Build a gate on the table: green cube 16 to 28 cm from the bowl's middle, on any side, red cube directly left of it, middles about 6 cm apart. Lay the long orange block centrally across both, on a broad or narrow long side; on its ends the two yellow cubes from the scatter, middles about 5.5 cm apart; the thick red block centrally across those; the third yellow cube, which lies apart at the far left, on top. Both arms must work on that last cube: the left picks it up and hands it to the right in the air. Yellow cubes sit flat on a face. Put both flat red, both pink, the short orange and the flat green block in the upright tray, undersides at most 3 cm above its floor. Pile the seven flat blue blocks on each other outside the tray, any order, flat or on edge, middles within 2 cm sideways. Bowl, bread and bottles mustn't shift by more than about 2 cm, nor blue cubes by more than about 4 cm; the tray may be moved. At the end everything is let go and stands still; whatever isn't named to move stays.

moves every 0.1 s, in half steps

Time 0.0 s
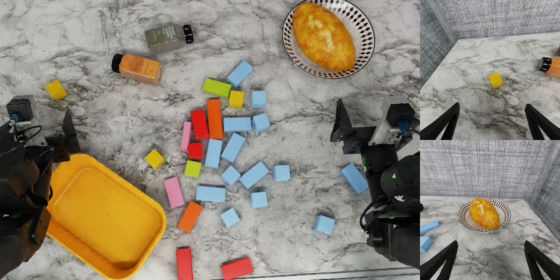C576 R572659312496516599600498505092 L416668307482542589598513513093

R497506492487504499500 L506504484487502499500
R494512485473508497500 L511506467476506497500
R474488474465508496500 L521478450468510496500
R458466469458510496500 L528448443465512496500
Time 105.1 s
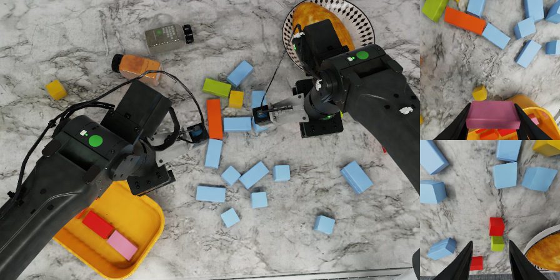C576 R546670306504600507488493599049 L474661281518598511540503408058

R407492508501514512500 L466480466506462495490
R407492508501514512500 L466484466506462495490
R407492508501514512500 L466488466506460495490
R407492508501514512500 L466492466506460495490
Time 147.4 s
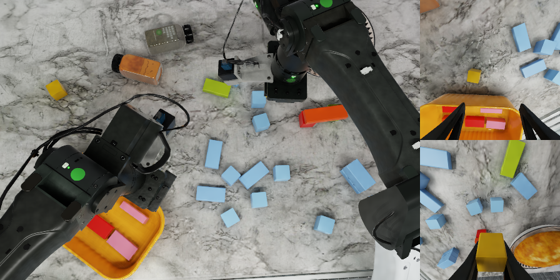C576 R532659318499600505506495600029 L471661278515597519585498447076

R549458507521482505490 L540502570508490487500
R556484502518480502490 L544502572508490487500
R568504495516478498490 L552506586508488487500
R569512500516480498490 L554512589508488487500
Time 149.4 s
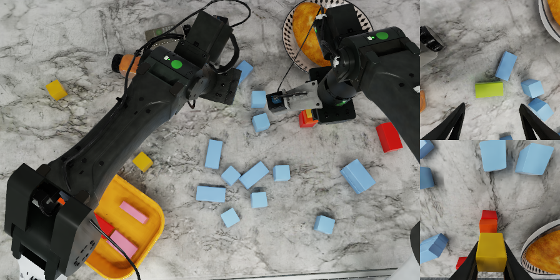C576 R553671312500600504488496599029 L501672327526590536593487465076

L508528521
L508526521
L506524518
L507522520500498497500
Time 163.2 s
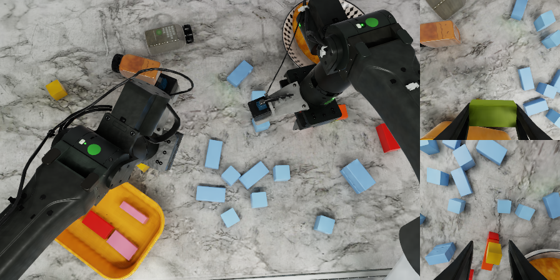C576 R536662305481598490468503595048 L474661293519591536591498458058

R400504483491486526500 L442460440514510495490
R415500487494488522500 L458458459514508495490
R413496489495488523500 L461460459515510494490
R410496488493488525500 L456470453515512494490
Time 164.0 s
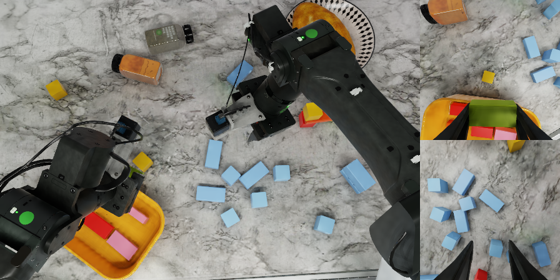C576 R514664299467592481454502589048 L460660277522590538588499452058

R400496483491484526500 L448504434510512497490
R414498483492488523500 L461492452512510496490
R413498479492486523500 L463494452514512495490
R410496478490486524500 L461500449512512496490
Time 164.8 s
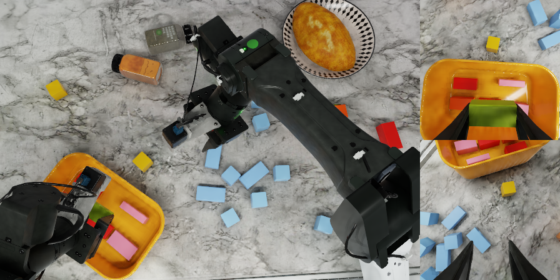C576 R491665295455584470442498581048 L446665260525588540585501447059

R401494472486484525500 L468538469510510500490
R393498464486480525500 L476538480508510501490
R393500461484478526500 L490536490504510502490
R399500459483480524500 L499536498502510503490
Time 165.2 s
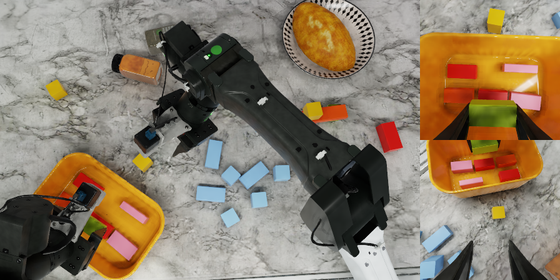C576 R476666292450578463434493575048 L442673255523590537584501446059

R413514469485482520500 L502520506506506501490
R430524474487486517500 L504504509509504499490
R445530478488488511500 L505490514515504497490
R460524482489490508500 L503486515515504497490
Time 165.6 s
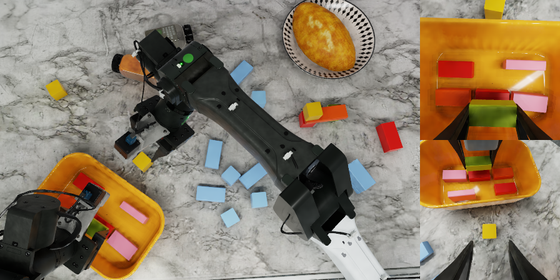C576 R465670290448574458430491571048 L442677255522592534583500445059

R470522485490494507500 L503488510514504495490
R482520481490496503500 L504488509512504496490
R486522481491498501500 L504488509512504496490
R487526482491498501500 L504488509512502496490
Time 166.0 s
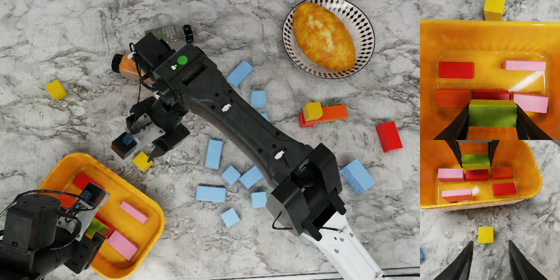C576 R464673290448574457429491570048 L442677255522591534583501444059

R486530483490498500500 L503488508512502496490
R485524486491498501500 L503488508512502496490
R483524487491498501500 L503488508512502496490
R483520487493498500500 L503488508512502496490
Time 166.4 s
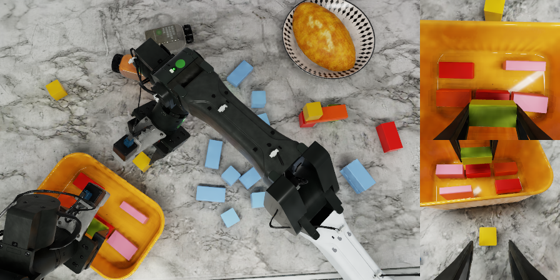C576 R464676290449574455429493570048 L442677255522591534583501444059

R483512487494498502500 L503488508512502496490
R485506486495498503500 L503490508510502497490
R488502487494498502500 L502496506506502498490
R488502487494498502500
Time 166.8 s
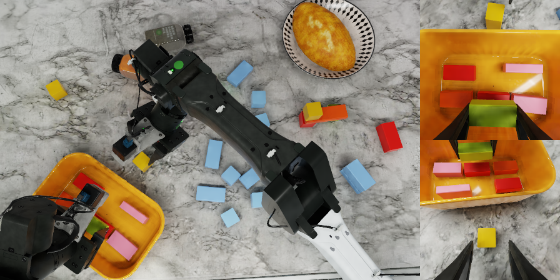C576 R463677290449574455429493570048 L442676256523589538583502444059

R488502487494498502500
R490504485494498502500
R491506484494498502500
R492504486494500502500
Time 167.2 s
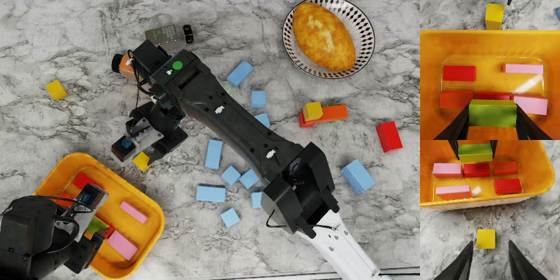C576 R463677290450574455428493569048 L442676256524589538583502444059

R492504489494500502500
R493500490494500502500
R490494493495500503500
R490494493496500505500
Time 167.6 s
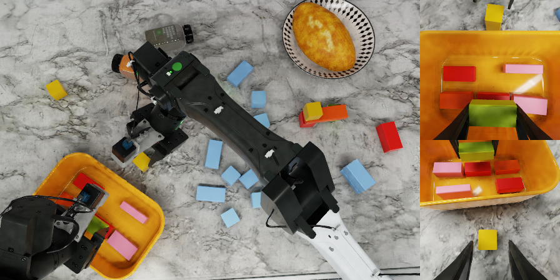C576 R463678289450574455428494569048 L442676256524589539583502444059

R491494491495500503500
R491496491495500503500
R491496491495500503500
R491496491
R491496491
R491496491495500503500
R491496491
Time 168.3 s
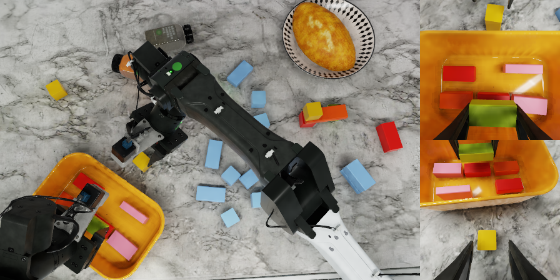C576 R463678289449573454428494569048 L442676256524589539583502444059

R493498493
R494498495
R495500496
hold
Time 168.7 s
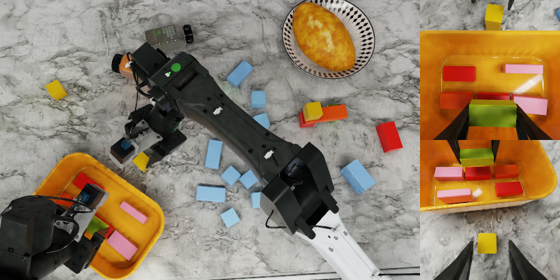C576 R462677288449572453428494569048 L442676256524589539583502444059

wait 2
R500514497496500498500 L502504503498502501490
R502528496495500496500 L506510508497504502490
R504540495493500493500 L505516504492504503490
R505548494491500491500 L503520498490504503490
R505544494493500493500 L502514496492504503490
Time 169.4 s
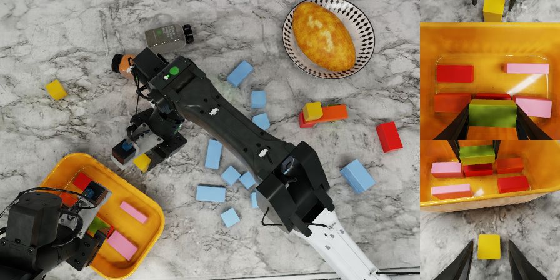C576 R463683288451572451428498569048 L442679256523591534582501443059

R505534494494500495500 L502508496494504502490
R504522495497500495500
R504522495497500495500
R505524494497500495500 L503500500500502500519
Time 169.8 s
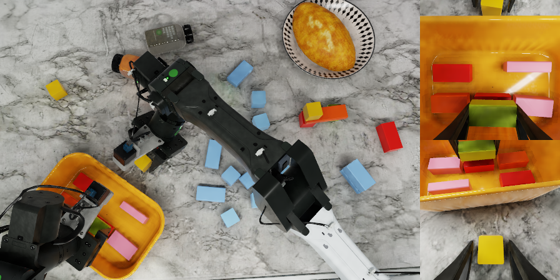C576 R463685287452572450428500569048 L442680256522592532582500442059

R505524494497500495500 L503498500500502500519
R505518497497500495490 L503496500502502499518
R503514498498500497490 L503494500
R503510498498500497460 L502488503506500498500
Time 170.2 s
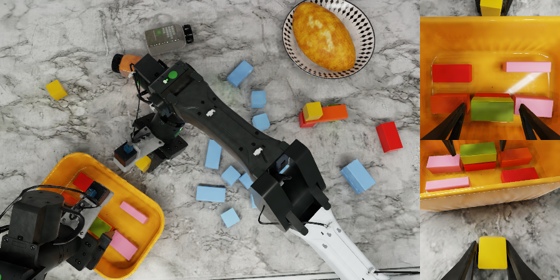C576 R463687287452571449428501569034 L442679256523592532582500442076

R504510499498500497462 L503482505510500497500
R503502500500500497473 L501464502516500496500
R501494502502500499473 L500452497521500495500
R503486500502500499473 L499434498514500495500
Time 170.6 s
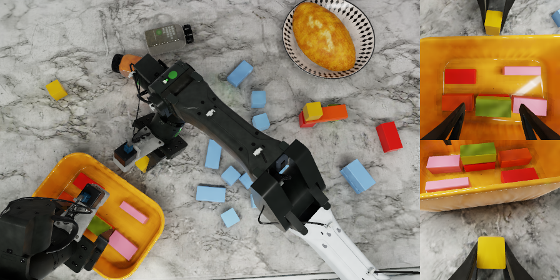C576 R463687287452571449428501569029 L442674257525587542582504442076

R503478500 L497422502506500498500
R504470499503500500490 L497408510502500499500
R501446512510500507490 L488424531500496500500
R499426523518500512490 L481446546497490500500
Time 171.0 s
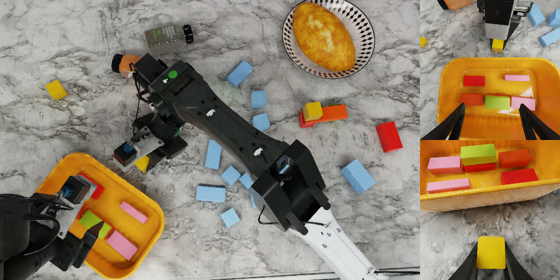C576 R463686287452571449428501569029 L441660261525585547583506445076

R499410530522500516490 L477466551496488501500
R516410536523514511490 L478478552492478499500
R533422536521530505490 L478480555490468497500
R558438540517544500490 L473484569488460497472
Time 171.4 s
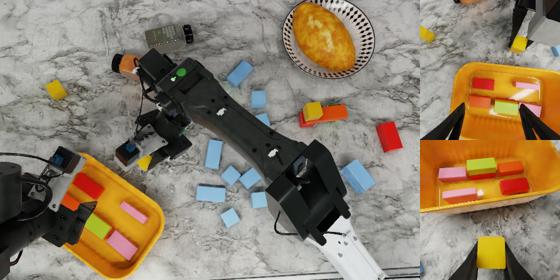C576 R467678286448572454432499574029 L438659269521588542588501453071

R564444555522552499490 L465490582487452495472
R540456560522540504490 L471492565490462497484
R542460561521542502490 L468496565490462497500
R548464557519544499490 L464496570489460498500
